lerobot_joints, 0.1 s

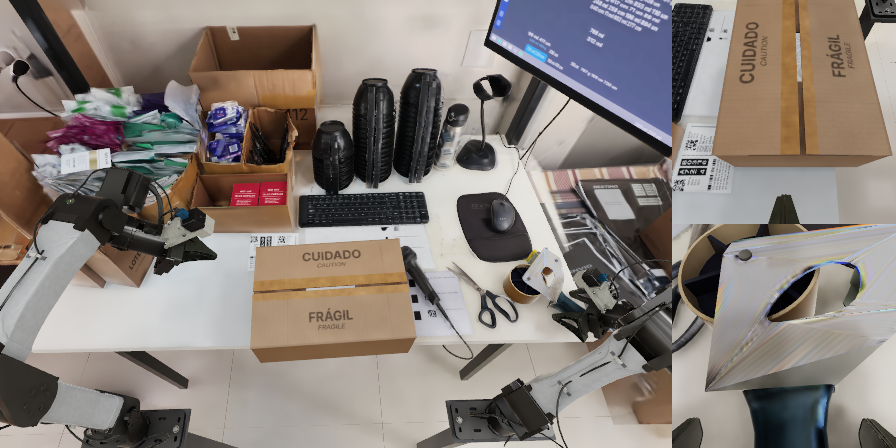R joints -64 120 74 -65 -45 -112, 235 -594 33, 52 54 -66, 66 -75 -10, 89. L joints -12 87 85 -72 47 68, 273 196 259, 2 -76 -65, -100 -5 2, 0. Camera -96 -46 911, 55 0 -83, -3 -100 -1
{"right_j1.pos": -64.0, "right_j2.pos": 120.4, "right_j3.pos": 73.6, "right_j4.pos": -64.6, "right_j5.pos": -44.6, "right_j6.pos": -111.9, "right_grip.pos": 96, "left_j1.pos": -12.1, "left_j2.pos": 87.3, "left_j3.pos": 85.3, "left_j4.pos": -72.4, "left_j5.pos": 47.3, "left_j6.pos": 68.0, "left_grip.pos": 0}

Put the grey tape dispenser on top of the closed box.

{"right_j1.pos": -62.2, "right_j2.pos": 120.2, "right_j3.pos": 72.5, "right_j4.pos": -61.7, "right_j5.pos": -45.3, "right_j6.pos": -109.2, "right_grip.pos": 97, "left_j1.pos": -12.1, "left_j2.pos": 87.3, "left_j3.pos": 85.3, "left_j4.pos": -72.4, "left_j5.pos": 47.3, "left_j6.pos": 68.0, "left_grip.pos": 0}
